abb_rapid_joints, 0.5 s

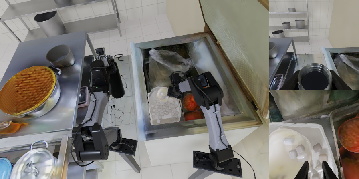R joints 29 134 76 -6 3 27, 429 -21 73, 39 16 -91, 3 -99 -16, 26. L joints 15 58 41 10 1 -1, 362 346 456, 96 24 -15, 24 -97 0, 51. Camera -203 -19 1044, 53 24 -81, 21 -97 -14
T_ROB_R: MoveAbsJ [28.9,134.5,76.3,-6.2,3.1,27.4], vmax, fine, tool0;
T_ROB_R: g_MoveTo 26.2;
T_ROB_L: MoveAbsJ [14.8,58.2,40.8,9.6,0.7,-0.8], vmax, fine, tool0;
T_ROB_L: g_MoveTo 51.5;

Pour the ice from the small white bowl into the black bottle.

T_ROB_R: MoveAbsJ [28.9,133.9,76.6,-1.3,4.5,27.4], vmax, fine, tool0;
T_ROB_R: g_MoveTo 26.0;
T_ROB_L: MoveAbsJ [14.6,57.0,42.5,13.2,0.2,-0.8], vmax, fine, tool0;
T_ROB_L: g_MoveTo 30.2;
